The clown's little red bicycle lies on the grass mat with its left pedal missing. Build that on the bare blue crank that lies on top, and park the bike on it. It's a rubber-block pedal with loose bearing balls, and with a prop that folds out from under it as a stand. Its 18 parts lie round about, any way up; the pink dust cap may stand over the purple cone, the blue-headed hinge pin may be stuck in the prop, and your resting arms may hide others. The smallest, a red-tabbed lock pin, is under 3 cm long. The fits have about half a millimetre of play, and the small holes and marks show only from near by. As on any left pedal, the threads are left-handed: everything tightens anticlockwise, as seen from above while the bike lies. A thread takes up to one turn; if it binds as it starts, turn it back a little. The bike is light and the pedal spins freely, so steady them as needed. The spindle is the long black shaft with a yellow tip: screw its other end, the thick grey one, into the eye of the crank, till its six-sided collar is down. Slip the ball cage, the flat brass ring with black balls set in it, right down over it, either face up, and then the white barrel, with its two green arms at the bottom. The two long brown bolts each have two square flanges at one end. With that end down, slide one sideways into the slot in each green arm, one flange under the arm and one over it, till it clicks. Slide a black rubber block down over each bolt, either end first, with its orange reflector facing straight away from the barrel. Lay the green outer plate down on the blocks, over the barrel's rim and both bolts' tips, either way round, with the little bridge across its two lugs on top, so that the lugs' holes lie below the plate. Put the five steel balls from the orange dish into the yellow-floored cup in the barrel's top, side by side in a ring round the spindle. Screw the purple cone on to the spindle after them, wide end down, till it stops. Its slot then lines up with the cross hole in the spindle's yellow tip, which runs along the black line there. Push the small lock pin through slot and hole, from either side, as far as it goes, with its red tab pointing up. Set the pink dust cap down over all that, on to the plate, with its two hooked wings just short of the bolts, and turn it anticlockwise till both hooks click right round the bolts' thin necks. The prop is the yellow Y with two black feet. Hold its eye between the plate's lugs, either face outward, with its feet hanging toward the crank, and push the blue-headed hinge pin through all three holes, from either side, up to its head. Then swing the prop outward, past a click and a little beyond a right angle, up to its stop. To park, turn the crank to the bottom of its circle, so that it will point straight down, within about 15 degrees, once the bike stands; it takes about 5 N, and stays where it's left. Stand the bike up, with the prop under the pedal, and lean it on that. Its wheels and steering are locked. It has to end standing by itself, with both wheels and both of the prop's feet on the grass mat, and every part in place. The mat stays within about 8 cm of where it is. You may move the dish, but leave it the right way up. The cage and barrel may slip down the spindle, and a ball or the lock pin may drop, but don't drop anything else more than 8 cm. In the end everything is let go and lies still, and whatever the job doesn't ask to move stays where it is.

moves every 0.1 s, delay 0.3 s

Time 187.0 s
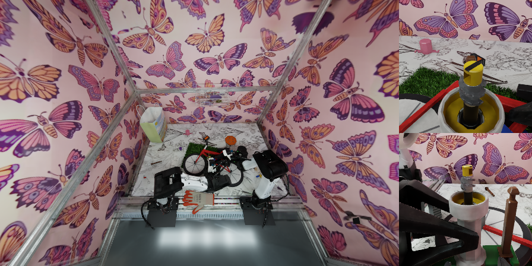C550 R525684340401500488488500599034 L515686340489516598599500511032

L500494497
L500494498
L499494499
L498494499
L498495499
L498495499
L499495500
L499496500
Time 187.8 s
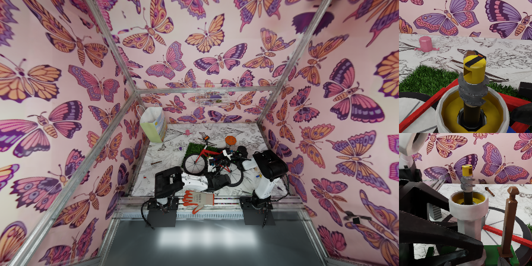C550 R525684340401500488488500599034 L515687341489517598599500511038

hold
hold
hold
hold
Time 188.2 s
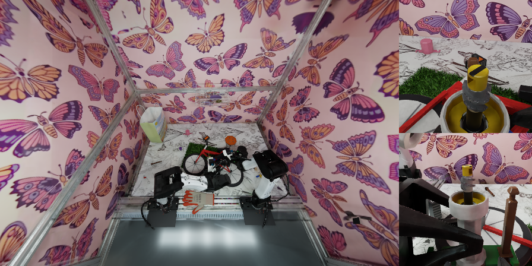C550 R525684340401500488488500599034 L514686341488516598599499512038

R500499498501502500500 L496502499500499501500
R500498496501504500500 L493503498500498502500
R501498497502504500500 L494502496
R500495500503503501500 L496501493
R499494502503502501500 L500499492
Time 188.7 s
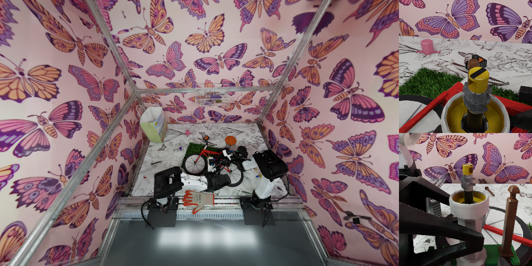C550 R525685340401501489489501599034 L514685341488516598599500512038

R499496501 L501498492
R499497500 L501500493
R499497500 L500502494499500501500
R499497500 L500505493
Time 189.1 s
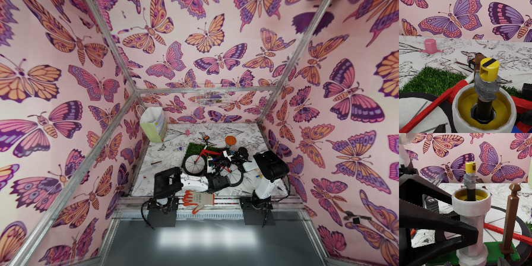C550 R526685339400501492492500600034 L513685338487516598599500513038

R499497500 L500506493498500503500
R500498500 L501506492497500504500
L501507492495500505500
L499513491488500509500
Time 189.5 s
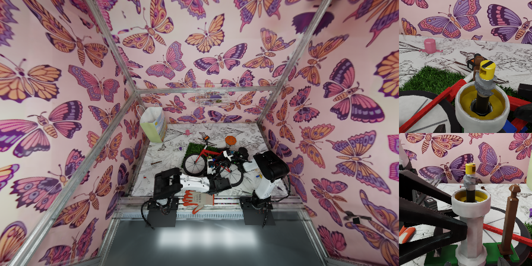C550 R526684339400501492492499600034 L514684336488516598599498512038

L498518490481501513500
L498517489474502514500
L496516487470502515500
L493512484468502514500
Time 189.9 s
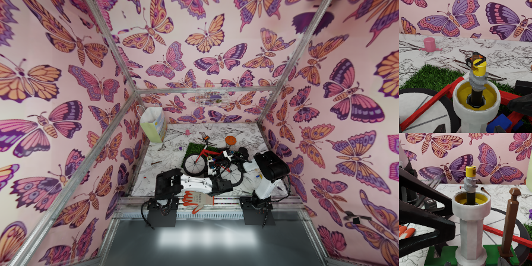C550 R526684339400500493493499600034 L515682334489519598599500512038

L491508482467503514500
L487504478467503513500
L485500475467504512500
L482496472467504512500
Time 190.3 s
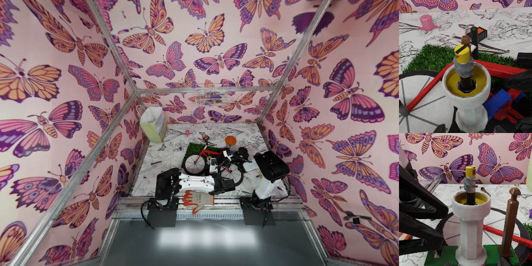C550 R526684339400500493493499600034 L516684331489537592599510508038

L480495470467504512500
L478494470467505512500
L476493471467506512500
L474493477468508514500
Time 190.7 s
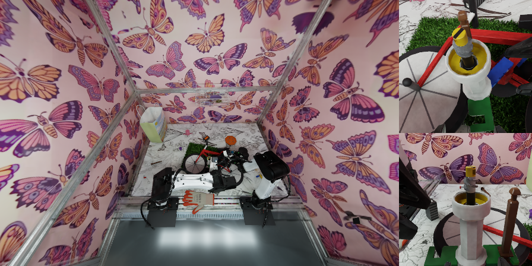C550 R526684339400500493493499600034 L514681325489562578598519498038

L473493482470509514500
L473498498473513516500
L473502512476516517500
L473507523479516517500
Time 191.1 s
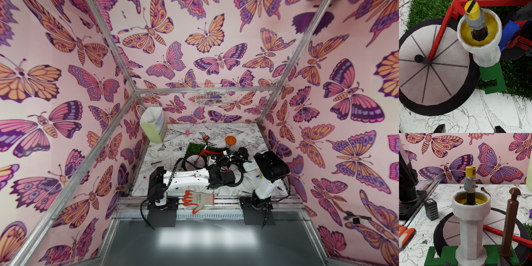C550 R526684339400500493493499600034 L510678319488578562596524488038

L475509527482515515500
L477510526484515513500
L476513526485514512500
L476516525485514511500
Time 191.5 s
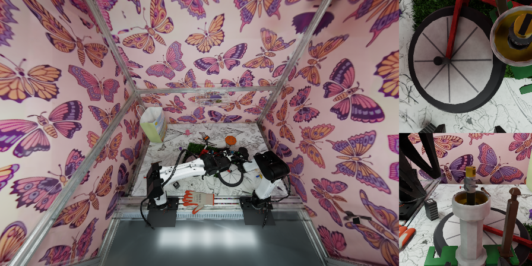C550 R526684339400500493493499600034 L501678326480587546589535471038

L473519526485513511500
L481518517487510509500
L480519516487510508500
L478521516485511507500
